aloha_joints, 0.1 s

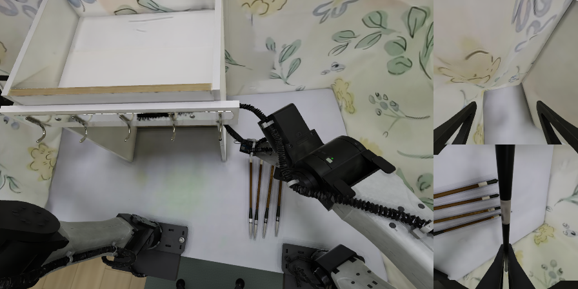R joints 38 75 56 -55 20 -48, 247 -110 135, 41 -11 -91, 90 -11 42, 6. L joints 65 92 96 -61 49 49, 272 510 314, 83 0 -55, 0 -100 0, 94. Camera 89 13 614, 31 12 -94, 15 -99 -7
[1.127, 1.600, 1.671, -1.063, 0.855, 0.858, 1.00, 0.655, 1.311, 0.976, -0.952, 0.341, -0.834, 0.06]

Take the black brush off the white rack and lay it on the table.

[1.127, 1.600, 1.671, -1.063, 0.855, 0.858, 1.00, 0.461, 1.589, 1.167, -1.058, 0.230, -1.186, 0.00]
